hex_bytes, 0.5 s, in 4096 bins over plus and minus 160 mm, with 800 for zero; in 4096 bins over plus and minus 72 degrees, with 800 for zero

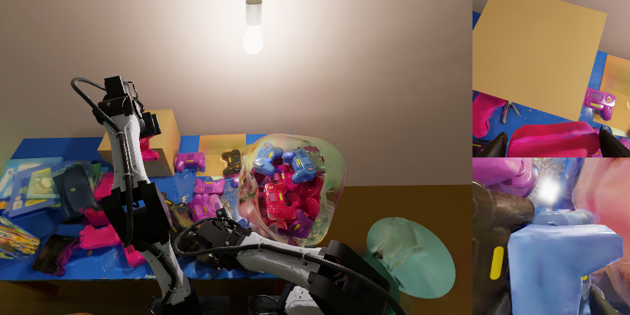R -7 765 296, 11 85 51, 90 -31 32, 66. L -315 556 573, -17 81 56, 95 -2 32, 80. Camera 817, -2 77 64, 100 3 0

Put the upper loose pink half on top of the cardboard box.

8018008047F98007FF49BA88812B627F48A87F8403
